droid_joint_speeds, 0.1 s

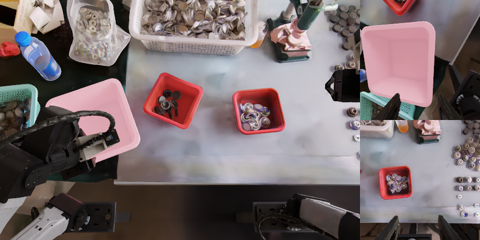R joints -12 78 97 -84 -5 -11, 276 -352 310, 44 0 -90, 1 -100 0, 52. L joints -27 50 60 -78 -2 44, 157 239 210, 35 -13 -93, -89 -36 -28, 51. Camera -2 9 863, 34 0 -94, 0 -100 -1

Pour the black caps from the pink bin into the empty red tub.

[0.00, 0.00, 0.00, 0.00, 0.00, 0.00, 0.44, -0.04, 0.04, -0.01, -0.01, -0.03, -0.03, 0.44]
